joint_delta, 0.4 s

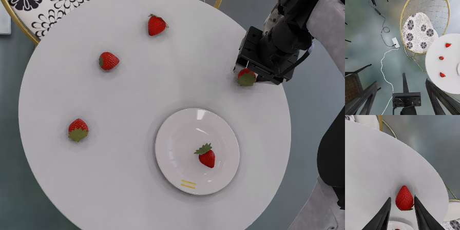R joints 10 123 93 -58 1 15, 405 -237 29, 2 0 -100, -8 -100 0, 43. L joints 11 76 99 -85 7 12, 269 345 320, 49 -2 -87, -3 -100 0, 92. Camera -14 -7 700, 38 -15 -91, 27 -93 26

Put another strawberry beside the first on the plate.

R498508501503500493493
